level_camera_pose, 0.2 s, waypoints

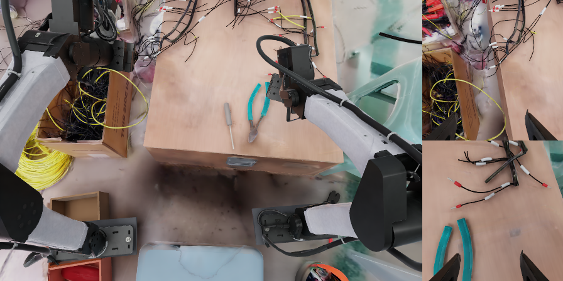R 239 644 340, 24 83 51, 95 -8 -31, 65. L -213 559 390, 16 81 56, 97 -3 -23, 75. Camera 731, 3 96 28, 100 -3 0
R560661335524583551595492469065 L447640348516581556597497477075

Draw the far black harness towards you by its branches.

R562662344517585550597493479066 L452644354519580557596497472074
